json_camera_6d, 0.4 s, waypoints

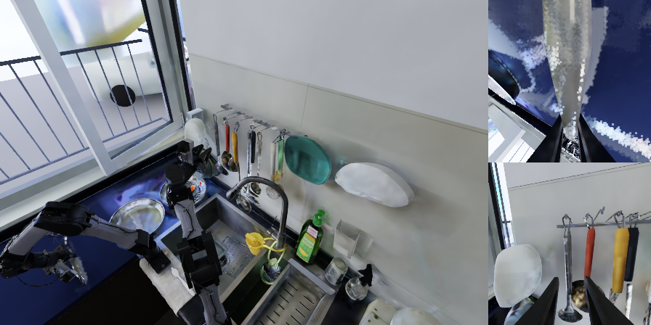R -153 -54 862, 52 -73 44, 84 35 -40, 39. L -767 427 982, 13 35 93, -65 73 -19, 20. Camera 984, -1 -77 -63
{"right": {"position": [-0.153, -0.054, 0.862], "rotation": [-0.141, -0.578, -0.803, 0.843, 0.354, -0.404], "gripper": 0.039}, "left": {"position": [-0.767, 0.427, 0.982], "rotation": [0.747, 0.582, -0.321, -0.653, 0.734, -0.188], "gripper": 0.020}}

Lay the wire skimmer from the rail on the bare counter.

{"right": {"position": [-0.155, -0.054, 0.864], "rotation": [-0.145, -0.581, -0.801, 0.843, 0.351, -0.407], "gripper": 0.038}, "left": {"position": [-0.749, 0.420, 0.988], "rotation": [0.773, 0.538, -0.336, -0.602, 0.789, -0.121], "gripper": 0.000}}
